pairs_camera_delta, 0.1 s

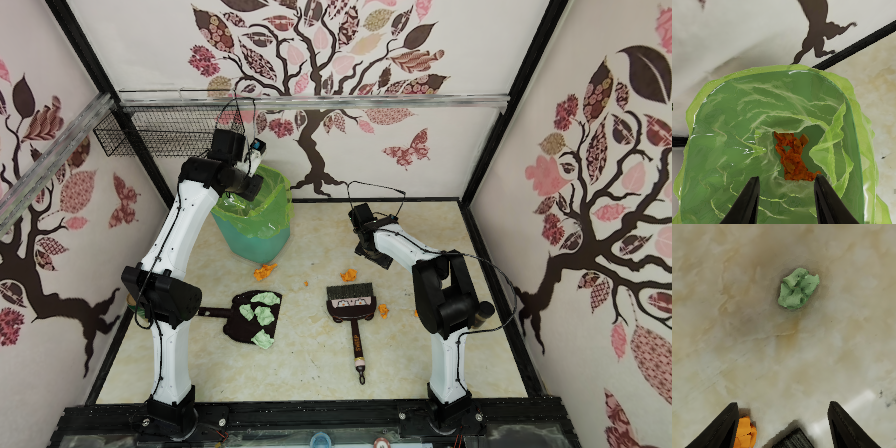R 130 97 983, 21 29 94, 84 44 -32, 65. L -236 -110 872, 7 -4 100, 88 48 -4, 39. Camera 901, 0 -65 -76

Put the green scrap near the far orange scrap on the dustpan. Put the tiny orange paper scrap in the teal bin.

R: position x=+45 y=-30 z=+46 rotation rx=-0.5 ry=+10.4 rz=+7.8 grip=+1 | L: position x=+69 y=+21 z=-40 rotation rx=+2.7 ry=+7.4 rz=+13.2 grip=-1
